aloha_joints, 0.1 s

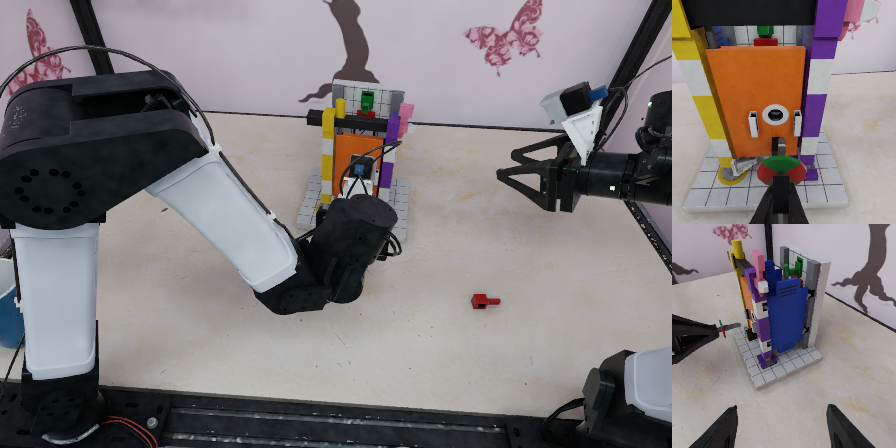R joints -15 73 41 -13 -64 -41, 317 -230 191, 52 79 -31, 83 -55 -1, 59. L joints -64 109 43 46 -55 -17, 304 -19 113, 97 -14 -19, -14 -99 0, 10. Camera -193 5 543, 72 2 -69, 5 -100 3
[-1.123, 1.896, 0.753, 0.806, -0.959, -0.290, 0.10, -0.256, 1.278, 0.721, -0.230, -1.117, -0.724, 0.63]

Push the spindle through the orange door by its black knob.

[-1.118, 1.896, 0.768, 0.793, -0.981, -0.283, 0.00, -0.256, 1.278, 0.720, -0.230, -1.117, -0.724, 0.64]
